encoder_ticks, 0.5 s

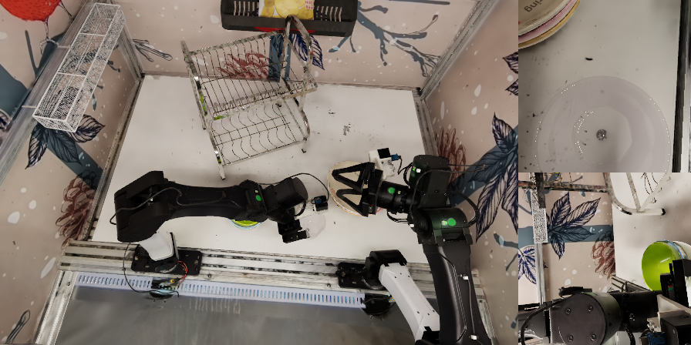R joints 8 37 51 -50 -56 55, 150 -145 301, 34 88 -32, -6 -32 -95, 90. L joints -70 91 56 -16 7 8, 126 -85 102, 10 -61 -78, -98 -18 1, 90. Camera -176 32 951, 47 2 -88, 7 -100 1
2142,2469,2633,1485,1413,2679,90,1254,3084,2685,1861,2125,2136,90

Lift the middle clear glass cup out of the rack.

2142,2469,2633,1485,1413,2679,90,1257,3044,2707,1803,2128,2148,90
